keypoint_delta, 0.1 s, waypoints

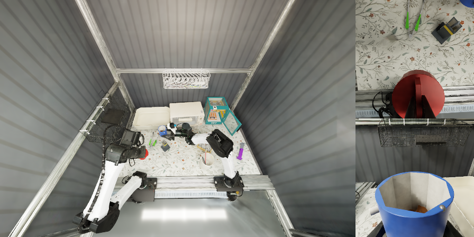R -117 694 429, -100 0 6, 6 0 100, 61. L -237 639 251, 2 93 36, 100 -3 2, 6. Camera 882, -1 77 63, 100 1 0

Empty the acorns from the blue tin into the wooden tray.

R500500499500500510500500493 L490536498478497508490497501
